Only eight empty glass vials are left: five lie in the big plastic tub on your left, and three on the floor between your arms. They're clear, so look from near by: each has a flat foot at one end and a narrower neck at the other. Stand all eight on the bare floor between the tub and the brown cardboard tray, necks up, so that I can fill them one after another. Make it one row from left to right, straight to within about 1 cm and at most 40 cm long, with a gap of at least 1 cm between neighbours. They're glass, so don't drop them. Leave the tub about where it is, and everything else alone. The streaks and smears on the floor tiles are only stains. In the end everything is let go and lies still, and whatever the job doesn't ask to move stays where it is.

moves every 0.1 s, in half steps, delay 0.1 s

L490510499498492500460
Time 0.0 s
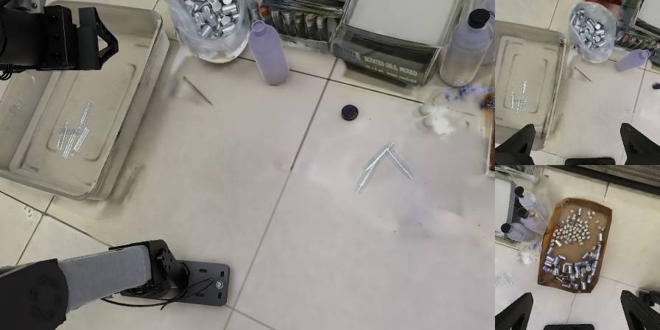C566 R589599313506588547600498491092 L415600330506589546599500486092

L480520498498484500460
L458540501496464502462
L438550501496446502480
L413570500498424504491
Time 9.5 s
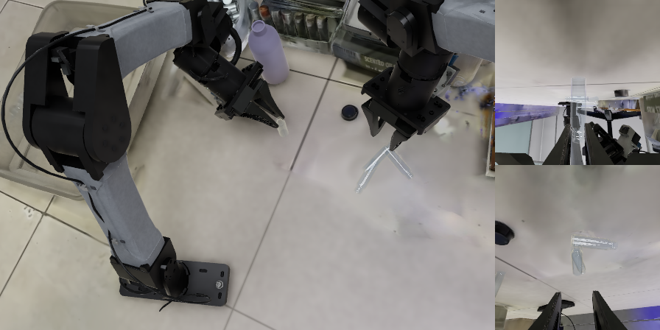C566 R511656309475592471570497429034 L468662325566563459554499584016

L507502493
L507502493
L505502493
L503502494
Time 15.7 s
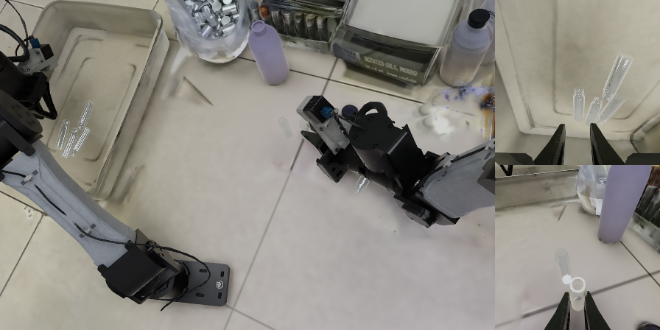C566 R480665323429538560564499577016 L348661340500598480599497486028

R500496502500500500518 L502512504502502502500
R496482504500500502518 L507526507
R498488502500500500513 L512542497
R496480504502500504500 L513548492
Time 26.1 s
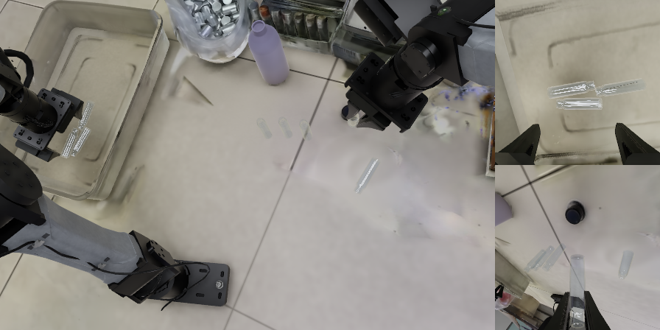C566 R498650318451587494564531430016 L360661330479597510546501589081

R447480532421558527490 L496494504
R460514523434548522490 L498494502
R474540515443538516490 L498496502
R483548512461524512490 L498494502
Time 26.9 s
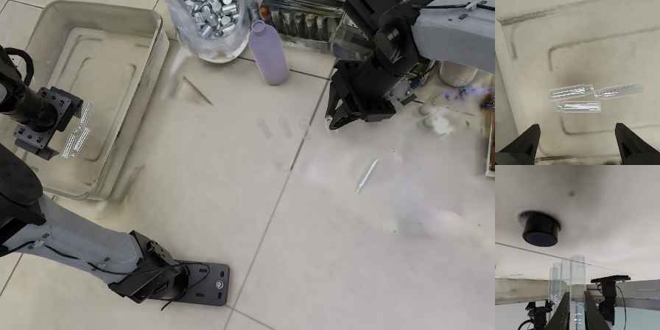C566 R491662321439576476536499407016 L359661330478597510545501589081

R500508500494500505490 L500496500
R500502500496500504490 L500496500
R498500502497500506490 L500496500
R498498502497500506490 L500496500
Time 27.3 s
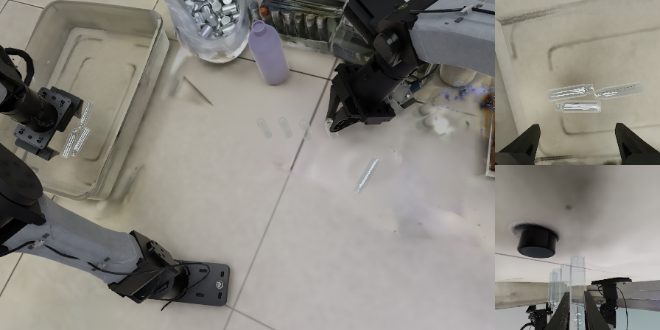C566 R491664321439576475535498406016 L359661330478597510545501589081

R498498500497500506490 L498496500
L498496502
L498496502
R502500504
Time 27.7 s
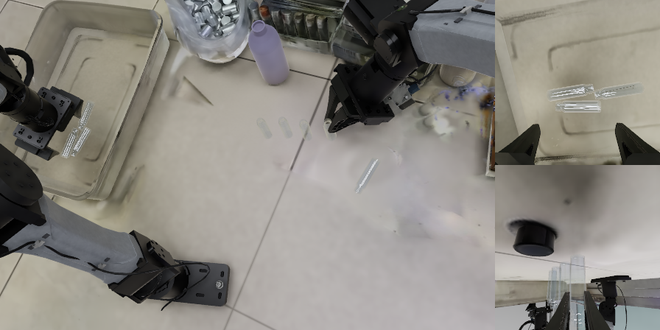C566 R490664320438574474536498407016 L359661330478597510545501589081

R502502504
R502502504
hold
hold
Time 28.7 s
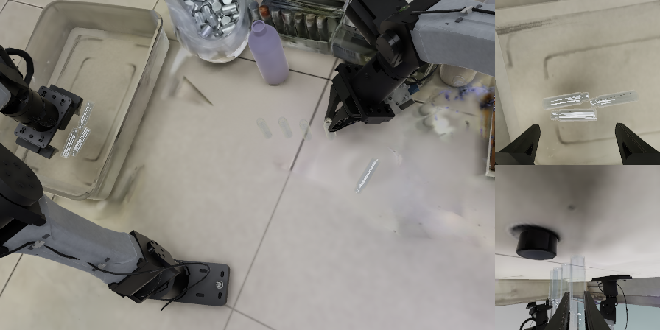C566 R490664321436573475535498406016 L358663332474596515545498589081

R502508498500500496518 L513574486489502491500
R502508500500500496513 L512558485489502491500
R502506500 L511544487491502491500
R499476506504500500500 L509534487491502493500
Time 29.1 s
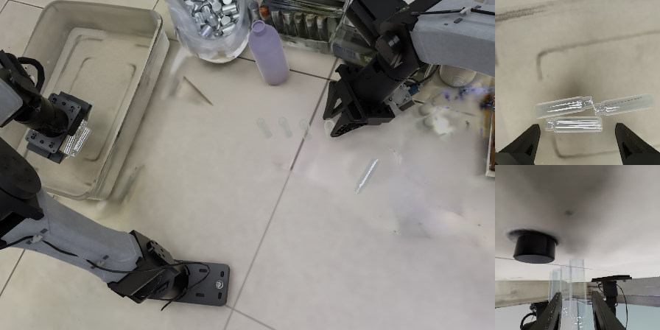C566 R490665321437573474535497406033 L358669332475596514545499589081

R495446511508500503500 L507534487491502493500
R493418513510498503500 L509534489491502493500
R490388517515496504500 L509534489491502493500
R488356515533482506500 L507526489493502495500
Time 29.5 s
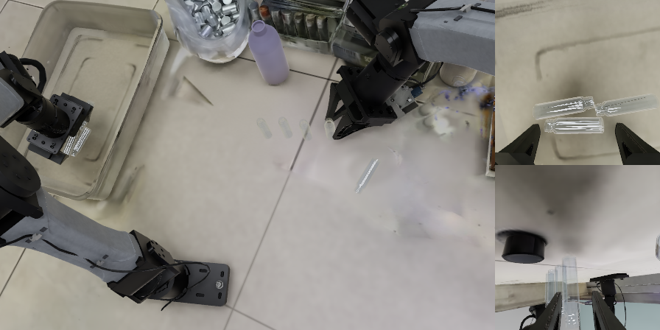C566 R491662319439574470535491407033 L359671331476596512546500589081

R489338507549468507500 L505514493
R492356499571440504500 L502506498500500498475
R493384491585418502500 L500506500500500498475
R496426484591398500500 L502504500500500498488
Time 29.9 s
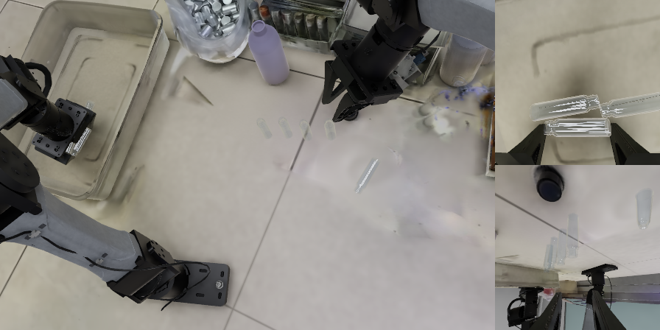C566 R492645319446579473554509416033 L359672331477597511546501589065

R504452483592390496500 L500504500500500498493
R509464487590382496500 L497480506502500502493
R511466487586378494500 L491454513506500503493
R511468487580374493500 L488428515506500503490
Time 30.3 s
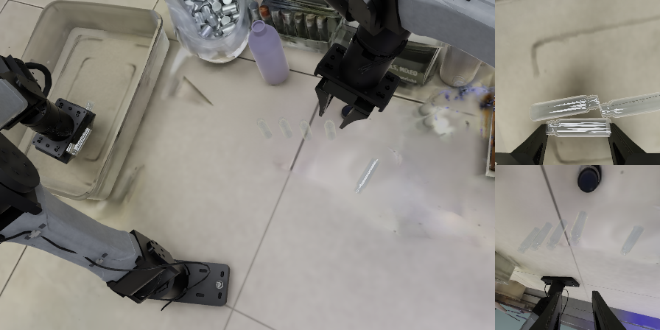C566 R493645315463590476589527463033 L360672330478597510546501589065

R512474485576370491500 L483402524509500505490
R513476486569368490500 L461410549513500509490
R514478484563366489500 L445432565513498509490
R518484482557366486500 L434472576509498507490
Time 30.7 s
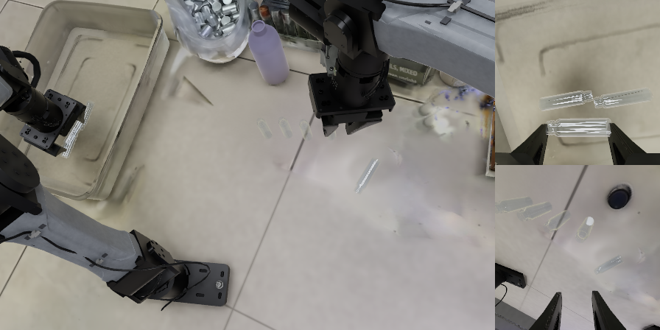C566 R494647312480597485592524531033 L356663335478597511547500588064

R520488482552364482500 L430516576
R522492481546364479500 L441536561
R520492482541362475500 L450534552
R520492482537362474500 L465524532504498502490
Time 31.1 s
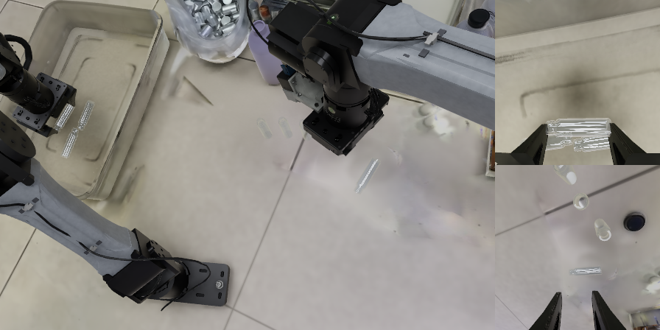C566 R495650308494600494561508579033 L349670344479597509547501588064

R518490482535362472500 L480520516
R517490486531364470500 L487506508
R513490488529364469500 L492508499
R513492490524364465500 L500508496
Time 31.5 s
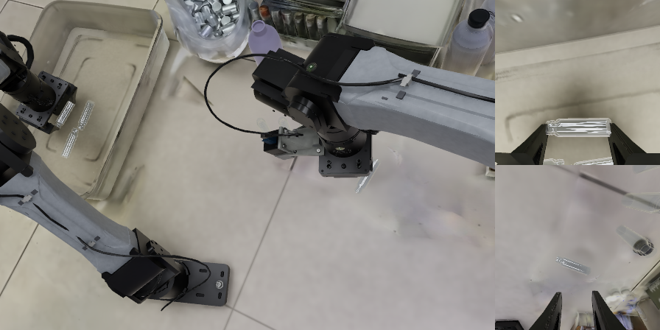C566 R497655304509599506498494600033 L346672347477597512546500589064

R513492490522366463500 L502508498498500498490
R509492491518378464500 L499508494498498498518
R509490493516390464500 L497510494498498498518
R506496499511416473500 L500508496498498498512
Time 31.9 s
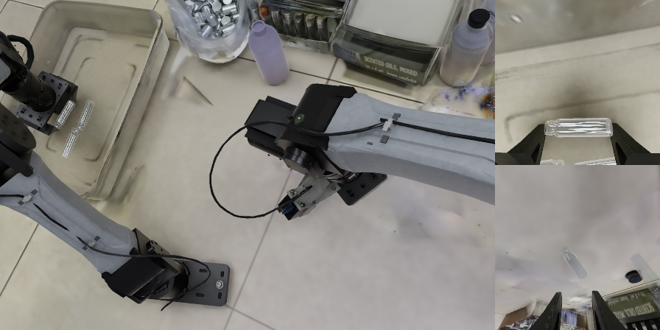C566 R499660299520596522433497575033 L346673347478597512546500589081

R509502505508440479500 L500504498
R503492508509464489500 L494476503502498502500
R500484504507478495500 L487450508506496503500
R496480502508486499500 L487436510512482497500
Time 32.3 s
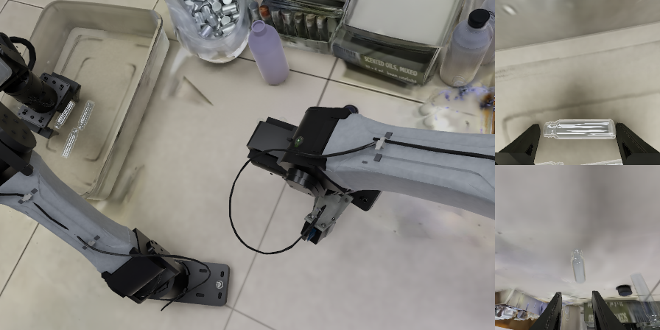C566 R500663300523594527419503559033 L347674346479597510546501589081

R494480501506490499500 L483422514519468494500
R494480499506492501500 L479428514525444487500
R492480499506492501500 L483438510526428479500
R494480501506494503500 L483442512527408473500
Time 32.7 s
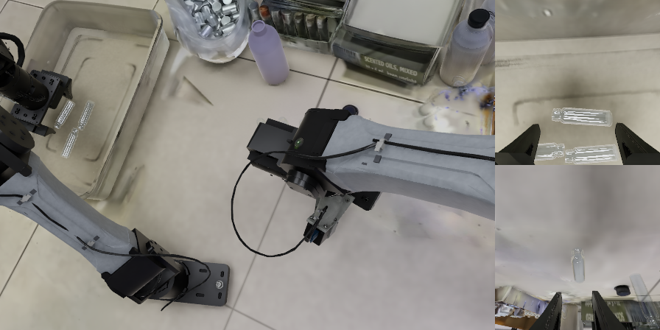C566 R500663299523593528418503556033 L346668346484598510532496594081

R496482502504496504500 L483450512528396467500
R498486502 L485460512526384463500
R500494500 L489466509523378457500
L491468509519376456460
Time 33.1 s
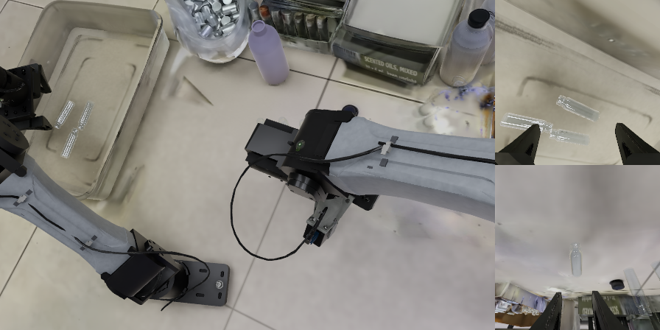C566 R499660300521593530416501555033 L344662345496599514475486596081

L489468511517376456460
L491474511514386460473
L491478511510396463491
L499496508505422469495
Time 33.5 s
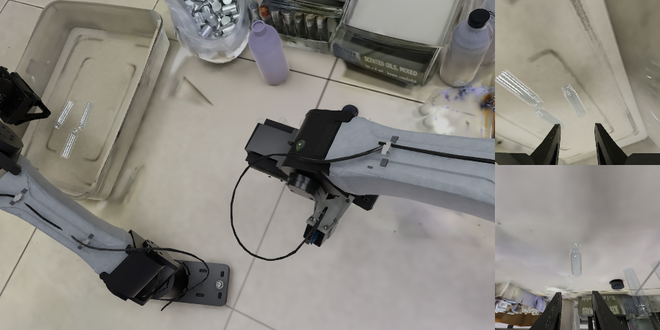C566 R499660300521593530416501554033 L343660345507598519425492566034

L503510506501444478500
L504508504500466486500
L504502502501480490500
L502500498501488494500
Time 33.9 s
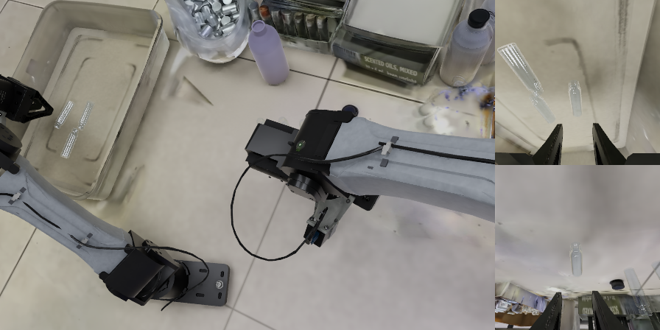C566 R500660300521593530416501554033 L344661346511597521413499550033

L500500498502492496500
L500500496500492496500
L500500496500492496500
hold
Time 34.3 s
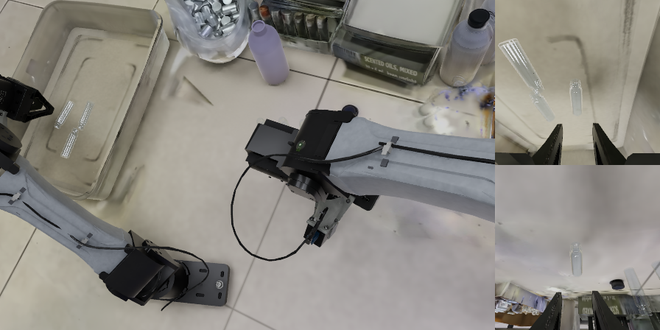C566 R500660300521593530416501554033 L344661346511597522412500547033

hold
hold
hold
hold
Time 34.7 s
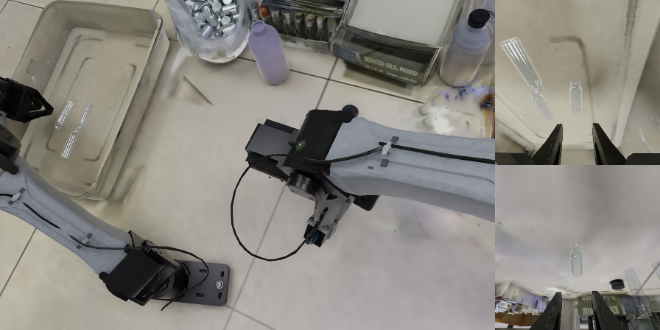C566 R500660300521593530416501554033 L344661346512597522411500546033

L500516498
L502534496
L503552494
L504560496
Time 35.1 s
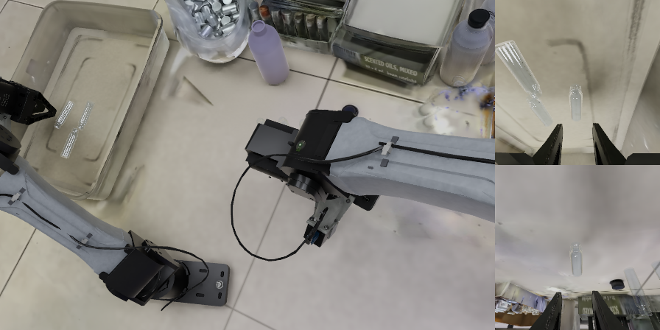C566 R500660300521593530416501554033 L344664345511597522411500545033

L504554496
L504546496
L504524498
L500510500
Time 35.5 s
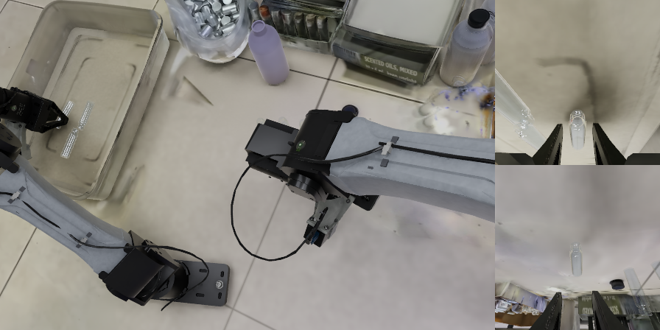C566 R500660300521593530416501554033 L344673345512597521411501545033

hold
hold
R498518500
R498534500
R502552498
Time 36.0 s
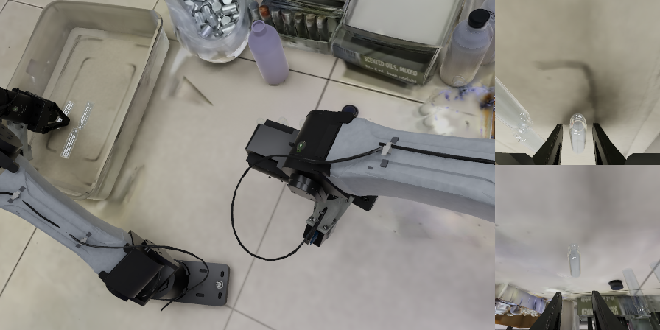C566 R499662300519593531416499554033 L344673345512597522411501545033

R506566495
R507564495497500492500 L502502498500500500476
R509562495495500491500 L502502498500500500476
R509548495495500491500 L502502498500500500489
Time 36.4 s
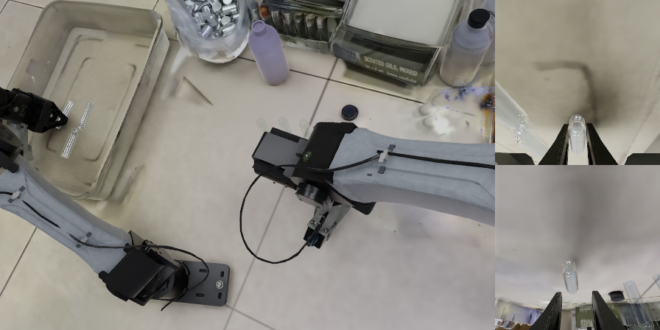C566 R498668300517593532416497554033 L344674345512597522411501545016

R510536497495500491500 L502500498500500500494
R508528497495500493500 L496472502502502504494
R508526497497500492500 L491444509505502507493
R508526497497500492500 L491410509511508509490
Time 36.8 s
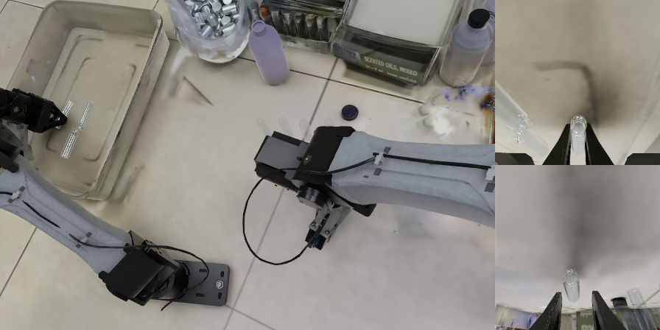C566 R499670300517593532416497554033 L345674344513597521411502545016

R508526497497500492500 L487378514516512514490
R506522497497500492500 L498350514533534522490
R504514500 L509328511548554531490
R502506500500500498476 L535338504559578542490
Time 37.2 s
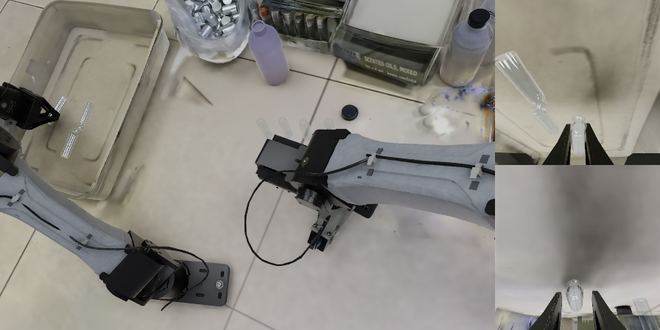C566 R499673299520593531416501554033 L345663344513596525415498553016

R500500502500500500476 L556366498564592547490
R500498502500500500490 L580404497560602554490
R500498500500500500494 L594426495559606558490
R493476505503502506494 L608442494558606564490
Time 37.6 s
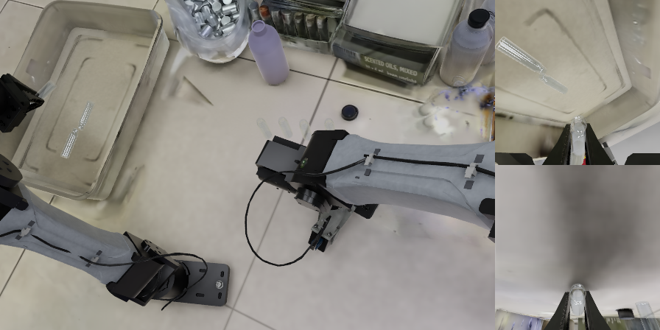C566 R500673299521593530416501554016 L355646343508585552454457577016

R485456512505504511494 L618446495560608570490
R490448517507520525490 L626454492559606574490
R496442521510534537490 L634460491559604576490
R495438527514554557490 L642468488559602578490
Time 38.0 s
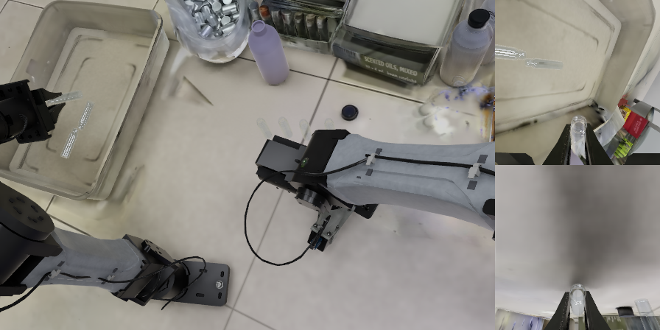C566 R499670300517593532418495558016 L373644340511570570512429569016

R502446532514568569490 L643474486561600580490
R506456534511580581490 L649480483563600579490
R506460532508586590490 L653486481563598577490
R506462532501588597490 L659492478567598575490
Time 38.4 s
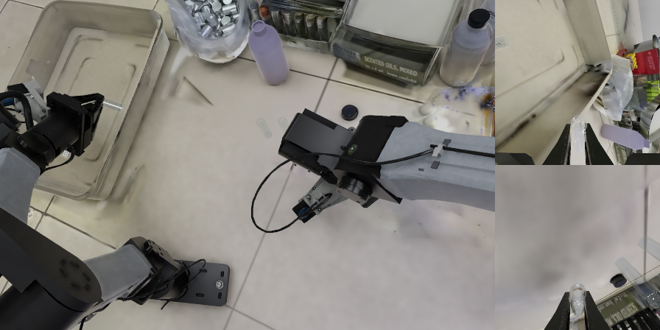C566 R498664307491591541452460578016 L395645336525554580565429528016

R506462532497588601490 L662496474569598573490
R507466529490582604490 L666504469570598565490
R507468529486578608490 L665512467571600560490
R507472529482570609490 L663520465570598550490
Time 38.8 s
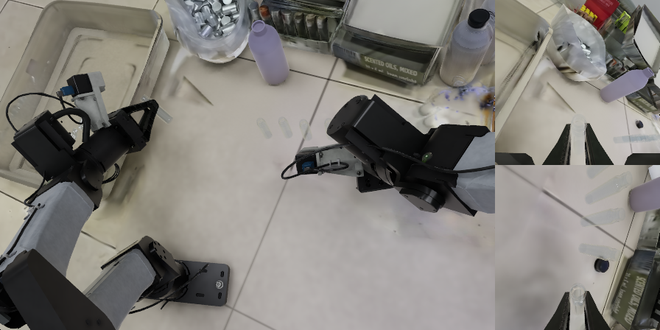C566 R499660313466578552506447584016 L418648333546541579584452475016

R507476527478564609490 L663528461567598545490
R506488521477550597490 L639538462556584532490
R508498517474540588490 L613540465547570523490
R508510515476528569490 L575540473532548515490
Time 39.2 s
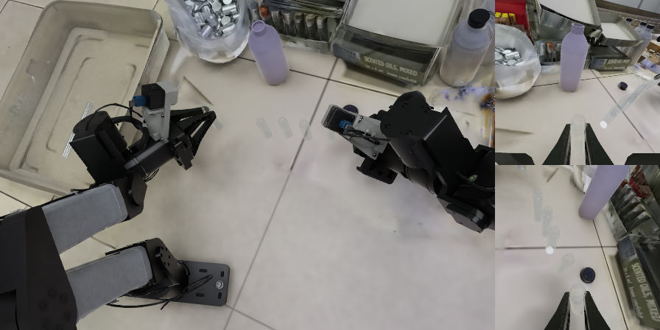C566 R499656319445553564556467576016 L442654328573530561567487426016

R509522511474522557490 L554540478523534507490
R507524507481514542490 L533534486515522504490
R507524507484510532490 L523534489506516501490
R506526503488506519490 L513520494506510501490
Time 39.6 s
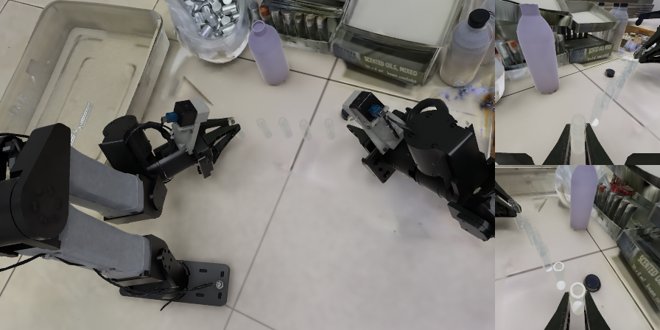C566 R499660321438540567571492570016 L449663326581527552554498416016

R502524500491504511490 L508514497504506500490
R502514500493502507490 L506502499506506499490
R502504500495502507490 L506500499
R502496502499502506490 L506500499
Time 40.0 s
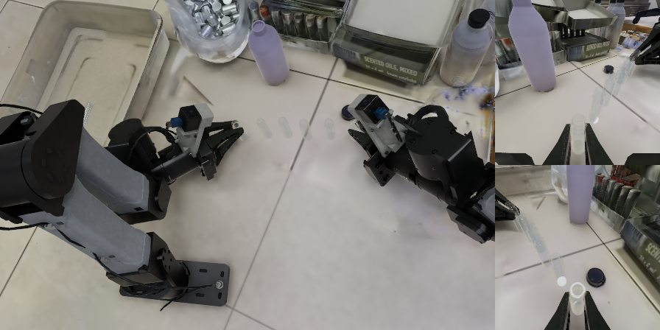C566 R500663321438540567572496569016 L450664325582526551553500415016

R502496502 L506500499
R502496502 L504500500
R502496502 L504500500
R502496502
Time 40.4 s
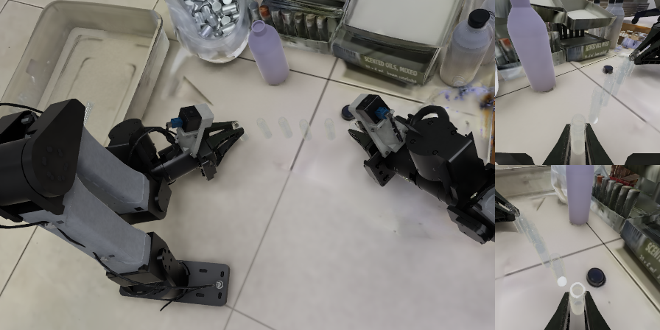C566 R500663321437540567572497569016 L450664325582526551552500415016

R502496502
hold
hold
R502498504
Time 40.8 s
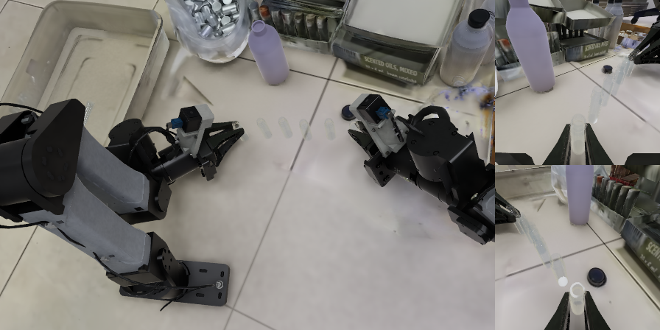C566 R500663320437540567572498569016 L450664325582526550552501415016

R500498502
R500498502
hold
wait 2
R500504500 L500500502500498500518
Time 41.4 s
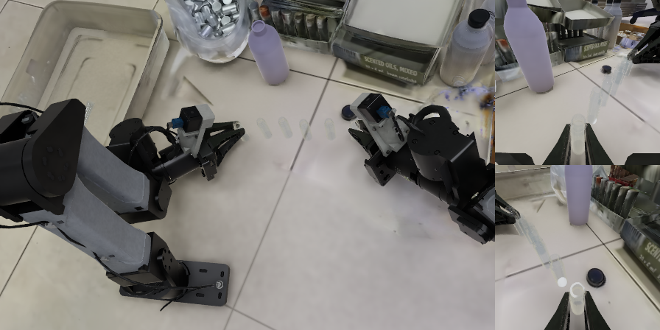C566 R500663321437539567572498569016 L450664325583526550551500414016

R500508500 L500500502500498500518
R500510500 L498500502500498500513
R502514498 L498496502
R502510498498500498518 L494482503504496502500
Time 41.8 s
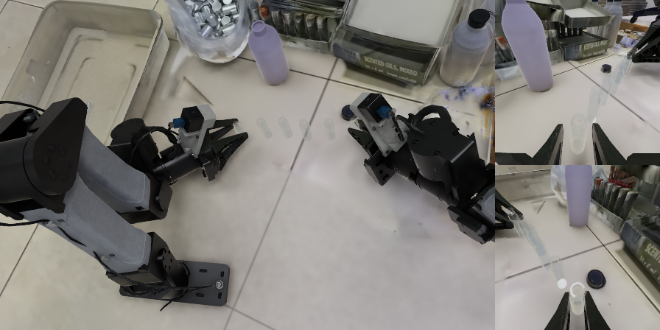C566 R500663321437539567572498569016 L451665325583527549551499414032

R502510500498500498518 L488468503504494502500
R502510500498500498513 L484450502508494501500
R502510498 L484440502510494501500
R504488496500500500500 L478428504510490503500
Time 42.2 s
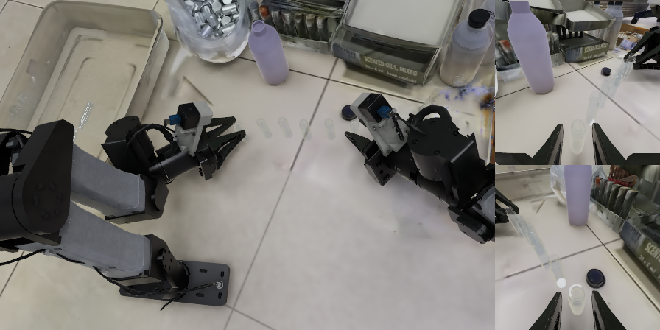C566 R500663321437539567572498569033 L450660324582528551553498415032

R505470493 L475414507512488503500
R511442487 L461400510513480507500
R513412486505498506500 L451396514511474509500
R522392479507498505500 L431402514506462513500
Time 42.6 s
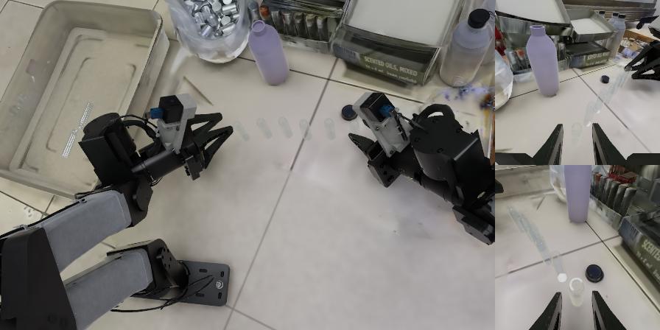C566 R501660319438542566572498569033 L446651323578530555559494419032

R529386471506496503500 L413412516498454518500
R553394450504490500500 L376434522477438529500
R573406435504484496500 L346452528464428538500
R591430419501480492500 L319474535449430550500
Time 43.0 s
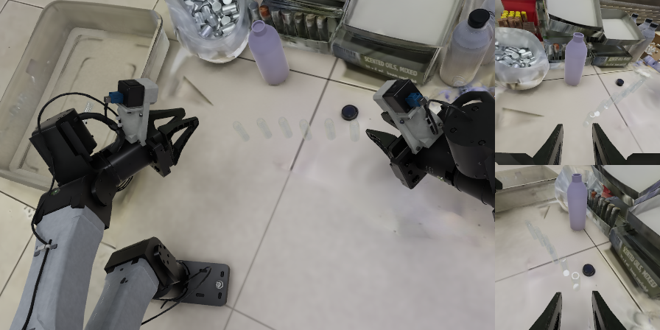C566 R512643312438545564572499570033 L429640323555549568582486444032

R598452408501476492500 L302492532438436555500
R585468414503478494500 L294516529424452559500
R570472424506480497500 L291526522418464560500
R542488443502484498500 L291528520414482558500
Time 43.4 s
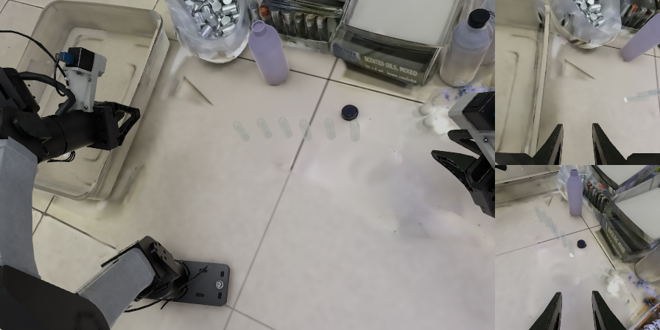C566 R529638300438550560569500572033 L405641327527582551595485474032

R524496459500486498500 L290530514410492555500
R505498475502488498500 L294536511407506551500
R500492486504490500500 L297538507407516547500
R497492490504492500500 L321544502418522539500
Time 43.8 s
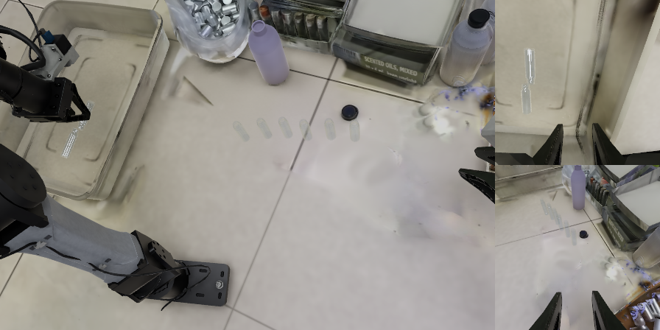C566 R534637294436551557567500574033 L372649332506600494598493481032

R497494492504494498500 L341548500429524532500
R497494492504494498500 L397550494454520521500
R497494494504494498500 L441550493474516515500
R498492496504496500500 L471526489487510510500
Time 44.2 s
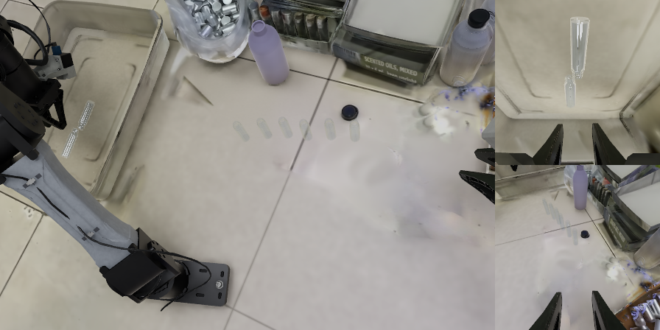C566 R534638293435551557566500575033 L355660332494593464596495473032

R498492496 L481508492495506507500
R498494498 L489506491494504503500
R498494500 L493506491
R500496502 L495508493
